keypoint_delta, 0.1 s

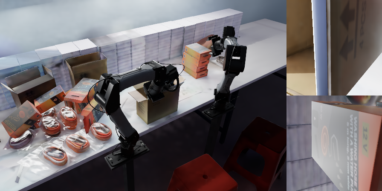R 441 628 1457, -36 46 81, 28 88 -37, 84. L 33 687 960, -20 83 52, 46 54 -70, 7. Camera 884, 0 58 82, 100 0 0

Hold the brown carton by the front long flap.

R483474525465552470527529466 L503486491513511489493490516
